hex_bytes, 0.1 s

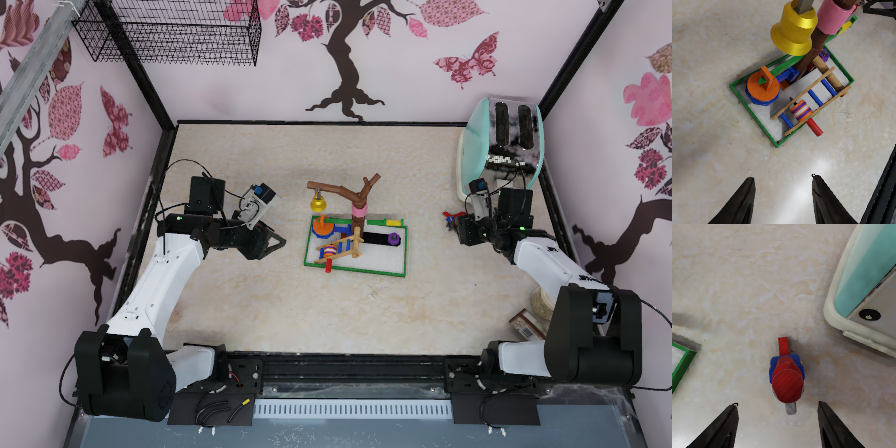R 326 830 470, -21 76 61, 96 3 28, 57. L -132 753 388, 64 70 30, 65 -29 -70, 41. Camera 918, 0 87 49, 100 0 0

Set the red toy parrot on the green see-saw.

7D781D8377FA80F7EF6107FC7F67CD8357FF84B8EF
